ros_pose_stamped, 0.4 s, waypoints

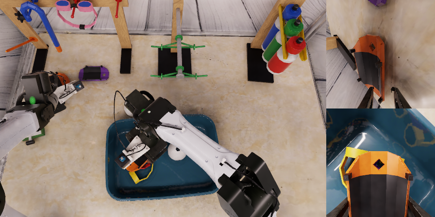R 259 67 51, -30 31 -90, 69 72 2, 73. L 460 402 33, 56 34 -75, -66 -37 -66, 32. Camera 154 -4 754, 34 1 -94, 2 -100 0
right_pose: {position: {x: 0.2593, y: 0.0671, z: 0.0507}, orientation: {x: -0.360, y: -0.907, z: -0.090, w: 0.200}}
right_gripper: {position: 0.0730}
left_pose: {position: {x: 0.4603, y: 0.4019, z: 0.0334}, orientation: {x: -0.809, y: 0.471, z: -0.169, w: 0.309}}
left_gripper: {position: 0.0323}

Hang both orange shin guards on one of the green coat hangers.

right_pose: {position: {x: 0.2593, y: 0.0671, z: 0.0587}, orientation: {x: -0.359, y: -0.906, z: -0.091, w: 0.202}}
right_gripper: {position: 0.0597}
left_pose: {position: {x: 0.4564, y: 0.3998, z: 0.0454}, orientation: {x: -0.807, y: 0.474, z: -0.172, w: 0.306}}
left_gripper: {position: 0.0331}
